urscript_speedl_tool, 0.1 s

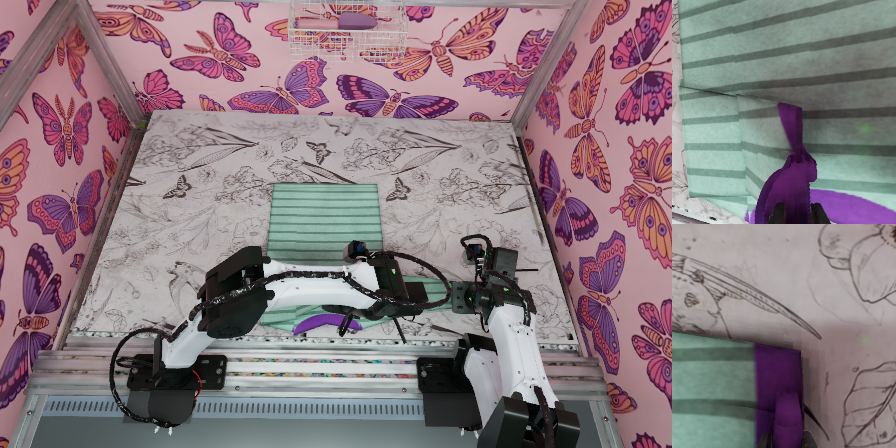R 312 895 352, -1 91 41, 100 1 0, 11. L 12 839 332, -36 83 42, 91 40 -1, 11. Camera 926, 2 86 52, 100 -2 0

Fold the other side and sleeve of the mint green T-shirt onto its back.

speedl(in_tool([0.000, 0.000, 0.000, 0.00, 0.00, 0.00]), a=5) # right
rq_move(255) # right
speedl(in_tool([0.000, -0.002, -0.005, -0.05, 0.01, -0.02]), a=5) # left
rq_move(255) # left
